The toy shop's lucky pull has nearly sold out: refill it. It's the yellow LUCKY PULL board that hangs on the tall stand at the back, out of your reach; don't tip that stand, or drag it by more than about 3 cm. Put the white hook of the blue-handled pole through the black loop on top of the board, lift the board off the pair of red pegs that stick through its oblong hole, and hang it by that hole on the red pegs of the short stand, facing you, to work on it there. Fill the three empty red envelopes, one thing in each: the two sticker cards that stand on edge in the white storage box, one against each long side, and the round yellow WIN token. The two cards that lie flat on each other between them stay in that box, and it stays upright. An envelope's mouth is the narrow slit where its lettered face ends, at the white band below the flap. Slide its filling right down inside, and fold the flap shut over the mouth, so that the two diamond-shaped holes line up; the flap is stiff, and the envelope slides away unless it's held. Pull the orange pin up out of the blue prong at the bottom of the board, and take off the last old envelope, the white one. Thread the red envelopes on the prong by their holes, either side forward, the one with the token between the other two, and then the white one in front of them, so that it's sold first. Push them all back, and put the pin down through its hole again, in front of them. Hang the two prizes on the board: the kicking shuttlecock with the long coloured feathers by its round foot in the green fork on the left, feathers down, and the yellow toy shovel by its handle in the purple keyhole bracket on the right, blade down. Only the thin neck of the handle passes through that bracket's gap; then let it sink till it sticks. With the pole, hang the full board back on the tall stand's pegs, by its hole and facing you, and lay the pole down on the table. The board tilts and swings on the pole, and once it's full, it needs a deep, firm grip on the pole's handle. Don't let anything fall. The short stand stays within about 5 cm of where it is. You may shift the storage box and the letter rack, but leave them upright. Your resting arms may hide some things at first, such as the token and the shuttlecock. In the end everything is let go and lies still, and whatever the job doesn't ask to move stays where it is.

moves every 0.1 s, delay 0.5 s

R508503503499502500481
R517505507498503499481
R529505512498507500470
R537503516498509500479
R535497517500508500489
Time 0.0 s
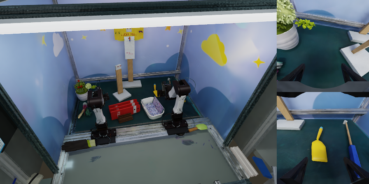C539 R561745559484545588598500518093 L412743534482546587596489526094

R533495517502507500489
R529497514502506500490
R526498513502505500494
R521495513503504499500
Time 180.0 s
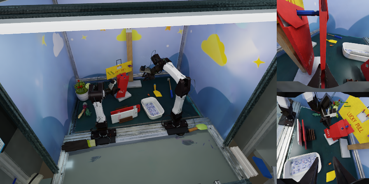C539 R510683524428569509486472595038 L457724541580519557558500418009

L496497513506502496492
L497496509506501497492
L499498506505501498492
L499500505504501498492
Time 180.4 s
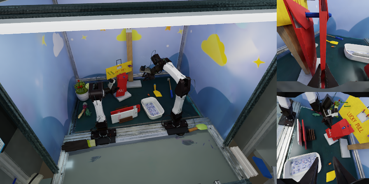C539 R510683524428569509486472595038 L455724544581516557558501418009

L499504506
L498505506
L498505505501501499492
L499502503
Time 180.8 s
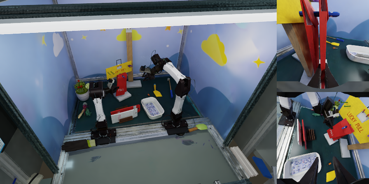C539 R510683524428569509486472595038 L453725549581511557557500418009

L500502501
hold
hold
L500502500
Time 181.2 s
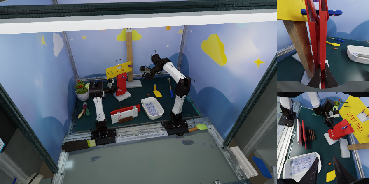C539 R510683524428569509486472595038 L453726550582508557557501418009

hold
L500502500
hold
hold
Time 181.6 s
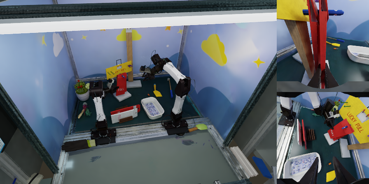C539 R510683524428569509486472595038 L453726551582508557557501418009

hold
hold
hold
hold
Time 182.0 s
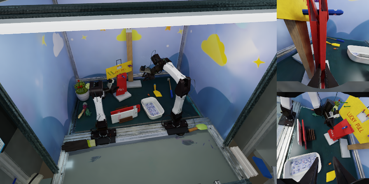C539 R510683524428569509486472595038 L453727551582507556556501417009

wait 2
R500503503500508501495 L500501500500500500514
R501506505501515501495 L500501500500500500514
R504516495499521500500 L500501500500500500512
R506522485498525500500
R508526480498527500500
R508527481498528501500
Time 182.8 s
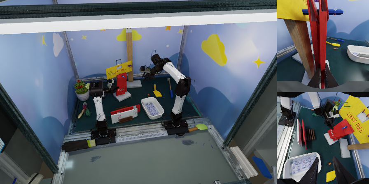C539 R510683524428568510486472595037 L453727551582507556556501417009

R506518493499523501500
R506519495499524501500 L494508490497501501500
R505523493499526501500 L488516479494503502500
R507529485498527500500 L485521467490503505500
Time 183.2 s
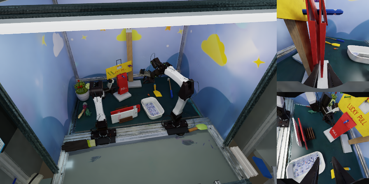C539 R511689520431570518497473596034 L453727551582507556556501417022

R509526486499528501500 L488521457487503507500
R509518495500527502500 L495514458489503508500
R509520496500528502495 L500504455491505512500
R510523494500529501495 L503501451490506515500
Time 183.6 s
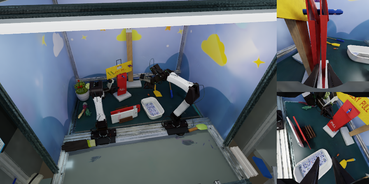C539 R513697511438572531518474595034 L452728551582508556556501417022

R509521494500525501500 L504499455491505514500
R511523492500527501500 L502495457491505517505
R513526490500530501500 L500497456489505520505
R515533484500532500500 L499497454487505522500
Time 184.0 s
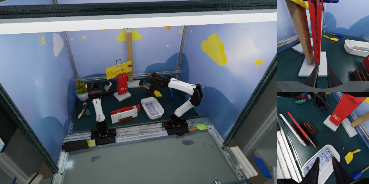C539 R515706503446574540534476591033 L446732542581518555557497418022

R517538483500534498500 L499497452485506524500
R520538485500536498500 L499500451483506524500
R522536486501537498500 L499503452482506524500
R524534487501538499500 L500504452482505524500
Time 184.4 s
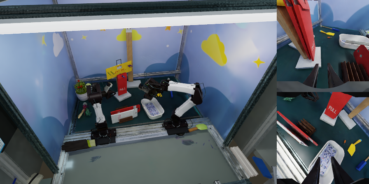C539 R515712498455575549550476583029 L446729531580532550553500415025

R524532487502538499500 L501503453482505524500
R521524491503531499500 L501502455482504524506
R517515494505524500500 L500502457482503524506
R513503500505516501500 L501504457483502524500
